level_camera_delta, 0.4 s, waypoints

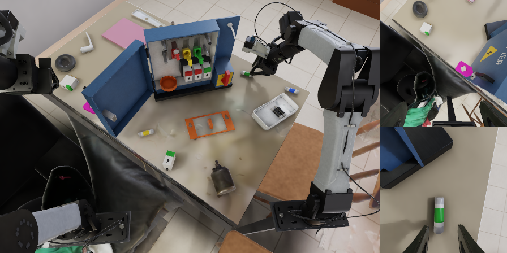R 256 656 597, -46 86 21, 36 -3 93, 38. L -325 389 305, -5 89 46, 100 1 8, 92. Camera 693, 2 88 47, 100 -2 0

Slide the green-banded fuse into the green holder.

R498521494496503500501 L500500500500500500500
